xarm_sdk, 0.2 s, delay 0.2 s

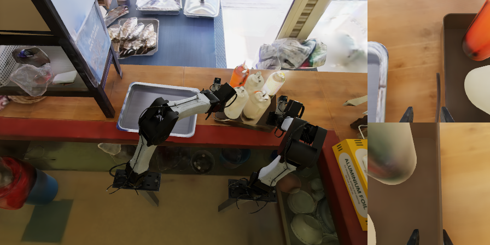R 372 -380 34, 62 -5 -78, -12 -99 -3, 24. L 389 -60 103, 62 -5 -78, -11 -99 -2, 31. Camera -192 44 947, 47 3 -88, 9 -100 1
right.set_servo_cartesian([371.5, -380.0, 34.1, -177.8, -38.2, -8.3])
right.set_gripper_position(212)
left.set_servo_cartesian([388.6, -60.1, 102.5, -178.5, -38.3, -7.1])
left.set_gripper_position(282)

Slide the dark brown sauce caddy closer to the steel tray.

right.set_servo_cartesian([378.1, -368.4, 56.0, -175.2, -42.0, -9.6])
right.set_gripper_position(202)
left.set_servo_cartesian([388.5, -59.9, 102.6, -178.5, -38.2, -7.1])
left.set_gripper_position(276)
